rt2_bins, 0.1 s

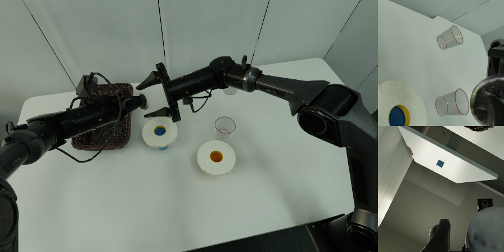R 415 125 250, 7 94 -34, -88 -10 -46, 75. L 408 150 261, 52 -76 -39, -24 -57 79, 12. Camera 1 96 711, 55 -13 -83, -22 -98 0

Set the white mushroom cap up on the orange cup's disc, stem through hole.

0 128 128 128 128 128 128 157 128 128 128 127 127 129 255
